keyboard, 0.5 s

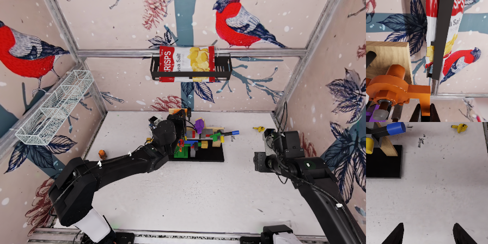R 294 589 360, 2 80 60, 100 0 -3, 56. L -12 496 537, 28 -2 96, -5 -100 -1, 10. Camera 802, -1 72 70, 100 2 0

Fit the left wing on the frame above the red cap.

L> z18
